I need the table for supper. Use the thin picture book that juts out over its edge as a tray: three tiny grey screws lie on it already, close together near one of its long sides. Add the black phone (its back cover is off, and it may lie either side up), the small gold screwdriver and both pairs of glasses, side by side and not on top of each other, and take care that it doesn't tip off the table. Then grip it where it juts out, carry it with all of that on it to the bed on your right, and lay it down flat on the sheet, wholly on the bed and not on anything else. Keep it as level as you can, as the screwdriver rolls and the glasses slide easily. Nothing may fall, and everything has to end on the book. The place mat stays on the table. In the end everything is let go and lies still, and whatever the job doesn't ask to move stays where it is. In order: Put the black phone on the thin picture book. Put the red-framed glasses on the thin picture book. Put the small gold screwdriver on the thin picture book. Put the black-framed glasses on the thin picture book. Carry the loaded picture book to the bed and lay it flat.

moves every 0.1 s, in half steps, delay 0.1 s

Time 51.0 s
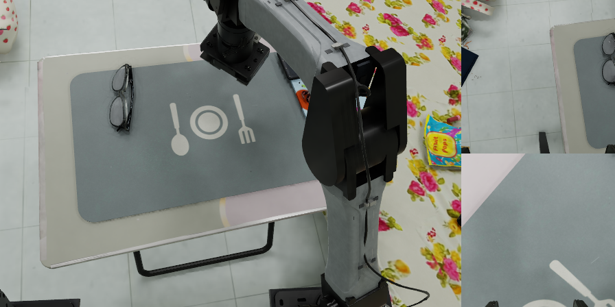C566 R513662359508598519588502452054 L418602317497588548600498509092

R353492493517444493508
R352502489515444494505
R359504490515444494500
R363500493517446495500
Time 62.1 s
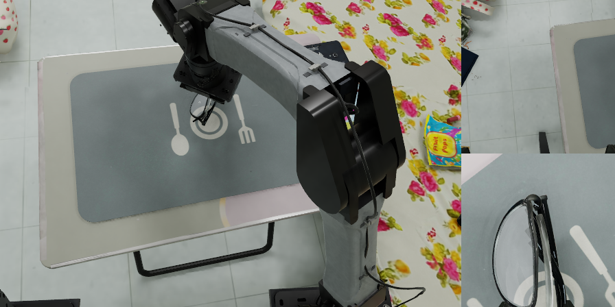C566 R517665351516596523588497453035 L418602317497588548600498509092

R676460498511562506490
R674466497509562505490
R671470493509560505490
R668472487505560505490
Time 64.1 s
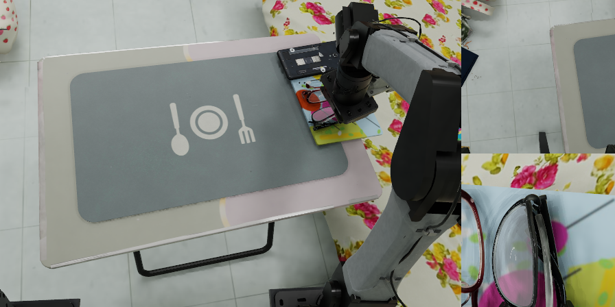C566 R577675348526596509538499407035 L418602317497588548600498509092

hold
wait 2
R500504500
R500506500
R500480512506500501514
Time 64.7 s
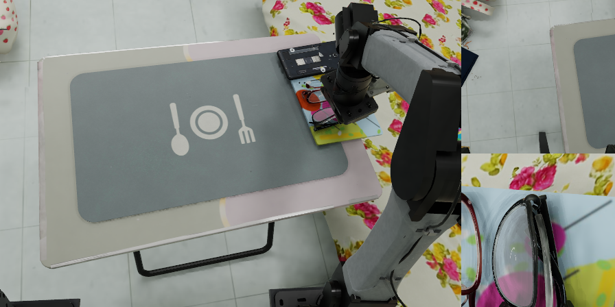C566 R577676348527596509537498407035 L418602317497588548600498509092

R500454524514500500508
R497424521514500500500
R493394519514500500500
R511362517521510515500
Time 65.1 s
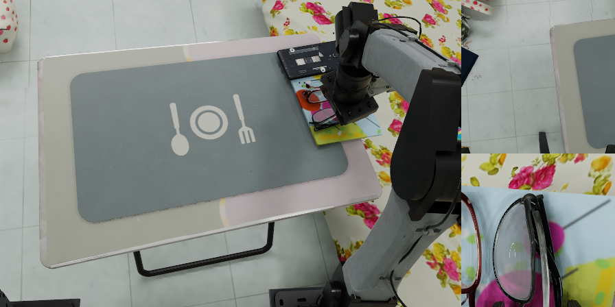C566 R577673347527596507537496407043 L418602317497588548600498509092

R529344518529520528500
R575402514540532548500
R611468511550538561500
R620532505554536572505
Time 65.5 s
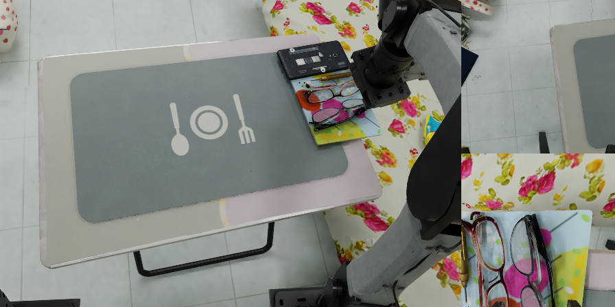C566 R590659350514597520519518403043 L418602317497588548600498509092

R603564498555526578505
R582554507572510572500
R573548513585500565500
R553534500591488552500
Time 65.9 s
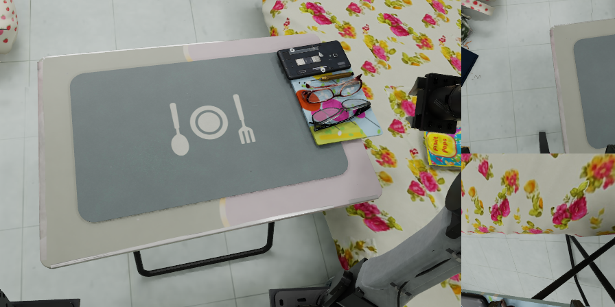C566 R612669350497587549492548413047 L418602317497588548600498509092

R538520494594478542500
R515506479591470526500
R502498471587464512500
R471490456582456503500
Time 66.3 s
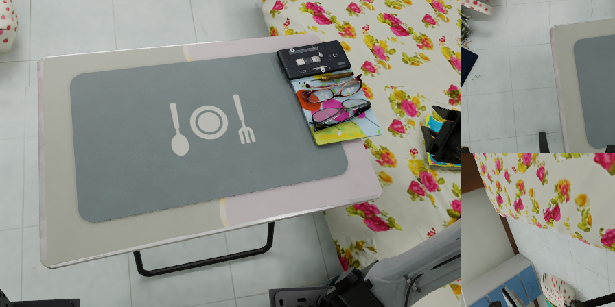C566 R626677349486549586486585449047 L418602317497588548600498509092

R449488449578450496500
R391488451572436495500
R345490456564424496500
R334490474545424503500
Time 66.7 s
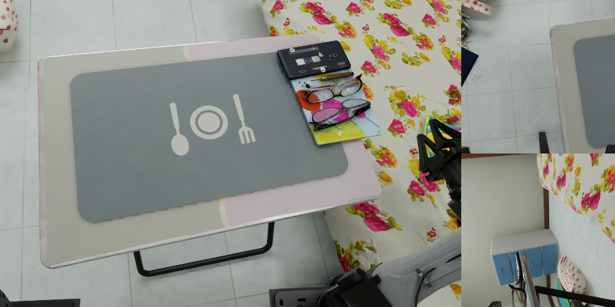C566 R617678343469516594502599483047 L418602317497588548600498509092

R345488492530430509500
R379480505521446505500
R410480504517458503500
R434486502511470504500
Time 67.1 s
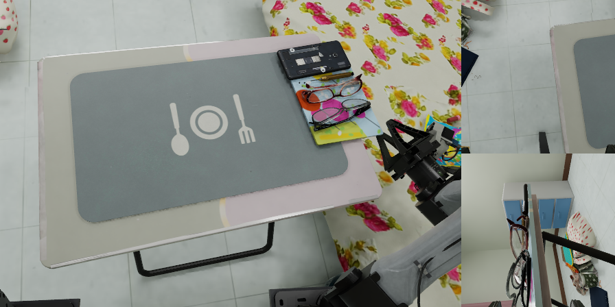C566 R596677344443506582503600494047 L418602317497588548600498509092

R447490500507476505500
R463492496503482506500
R477492494503486506500
R493494495501494504500
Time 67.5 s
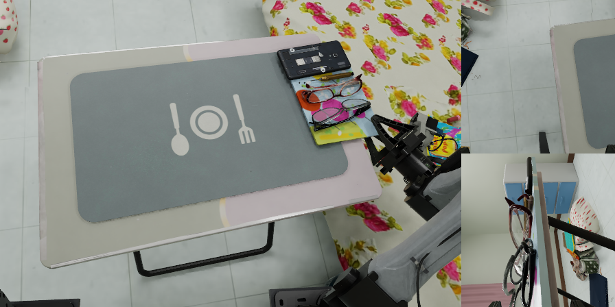C566 R591677345438505578502600495047 L418602317497588548600498509092

R502498500500500500500
hold
R500496500
R498494498
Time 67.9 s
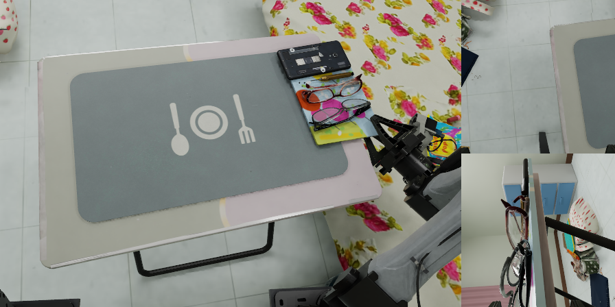C566 R591678346439506579502600494047 L418602317497588548600498509092

R497494496
R495492497
R495492497502494502500
R495492497502494502500
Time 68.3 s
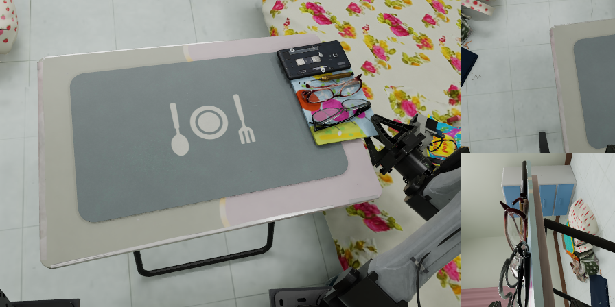C566 R591678346439507579501600492047 L418602317497588548600498509092

R497490496506494499500
R498486498509494494500
R498486498510494496500
R498486500510494496500
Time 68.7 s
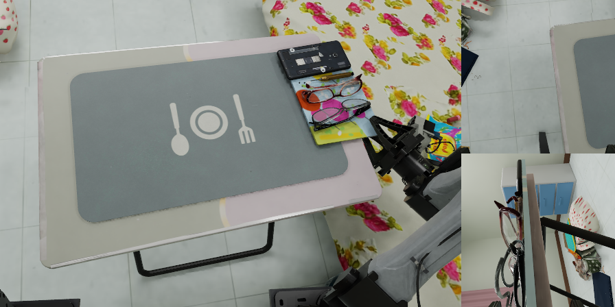C566 R591678346439507579500600492047 L418602317497588548600498509092

R498488498508494497500
R495492497502494502500
R495492497504494499500
R498488498508494497500
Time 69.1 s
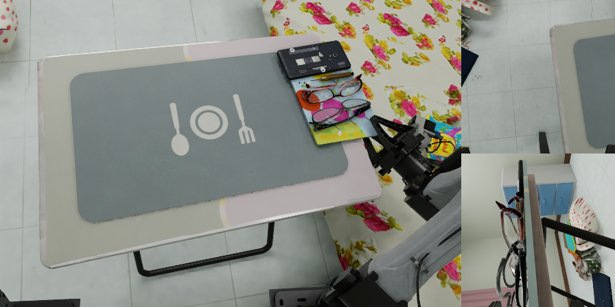C566 R591679346439507579499600491047 L418602317497588548600498509092

R500486498509494494500
R498486500509494494500
R500484500511494494500
R500482502511496494500
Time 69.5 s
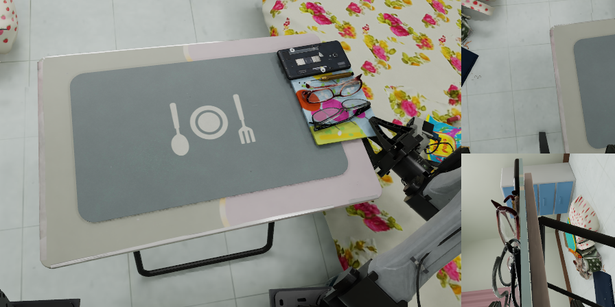C566 R591679345439507579500600491047 L418602317497588548600498509092

R500484500510496496500
R495492497502494502500
R493498495499494504500
R495492497506494499500
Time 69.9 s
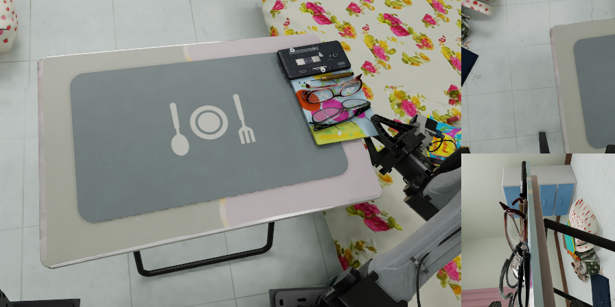C566 R591679346439507579499600490047 L418602317497588548600498509092

R500486500511494494500
R498488498508494497500
R495492497504494501500
R497492496504494499500
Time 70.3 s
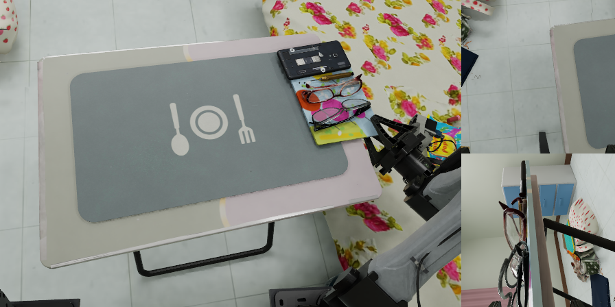C566 R591678346439507579501600493047 L418602317497588548600498509092

R497490496504494499500
R498488498508494497500
R500482502513494492500
R500482502511494494500
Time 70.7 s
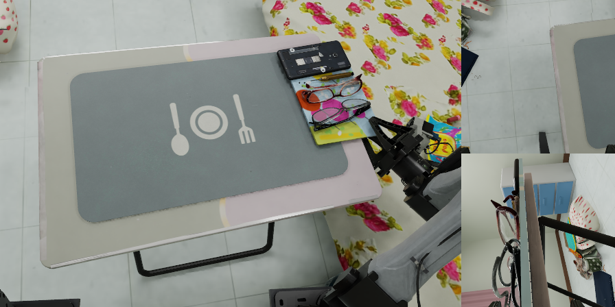C566 R591679345439507579500600491047 L418602317497588548600498509092

R500484500510494496500
R500486500508494497500
R498488498506494499500
R498486498508494497500
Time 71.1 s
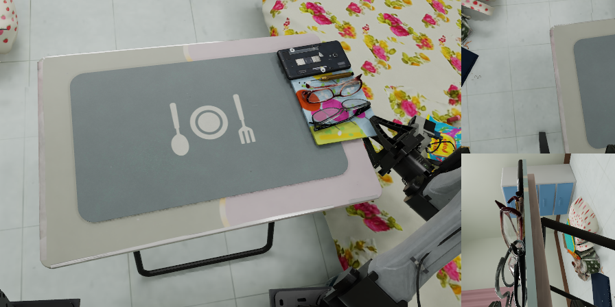C566 R591679345439507579499600491047 L418602317497588548600498509092

R500484500510494496500
R500484500510494496500
R500486500508494497500
R498488498506494499500
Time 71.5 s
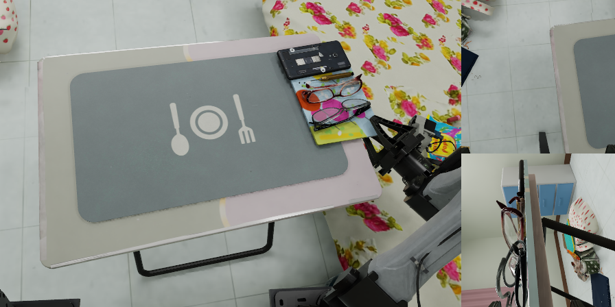C566 R591679346439507579500600491047 L418602317497588548600498509092

R498486498508494497500
R500484500510494496500
R500484500510494496500
R498486498508494497500
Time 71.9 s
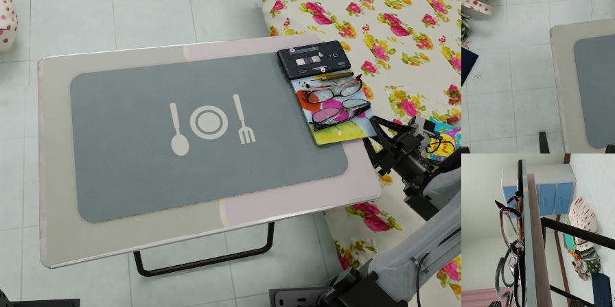C566 R591678346439507579501600492047 L418602317497588548600498509092

R498488498506494499500
R498488498506494499500
R498486498508494497500
R498486498508494497500
